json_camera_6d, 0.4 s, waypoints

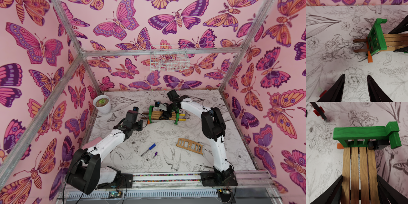R 58 97 972, -62 47 63, 9 -76 65, 66. L -102 141 888, 19 -5 98, 98 9 -19, 49. Camera 887, -2 -64 -77
{"right": {"position": [0.058, 0.097, 0.972], "rotation": [-0.780, -0.455, -0.430, 0.086, -0.758, 0.647], "gripper": 0.066}, "left": {"position": [-0.102, 0.141, 0.888], "rotation": [0.076, -0.995, -0.061, 0.978, 0.087, -0.188], "gripper": 0.049}}

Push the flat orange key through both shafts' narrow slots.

{"right": {"position": [0.073, 0.104, 0.956], "rotation": [-0.779, -0.362, -0.511, -0.070, -0.761, 0.645], "gripper": 0.025}, "left": {"position": [-0.208, 0.207, 0.866], "rotation": [0.446, -0.879, -0.168, 0.775, 0.473, -0.419], "gripper": 0.050}}
